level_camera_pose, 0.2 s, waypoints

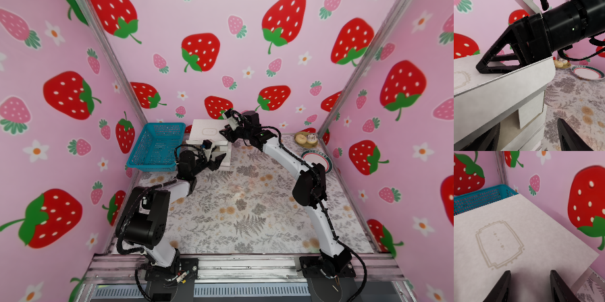R -16 565 607, -73 37 57, 61 -1 79, 43. L -40 601 492, 70 9 71, 71 0 -70, 63. Camera 798, 0 77 64, 100 0 0
R496641402427537557561499579043 L490650373570509571571500430063

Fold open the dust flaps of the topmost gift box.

R496644401427540556561500579043 L491650374567509573574500432064
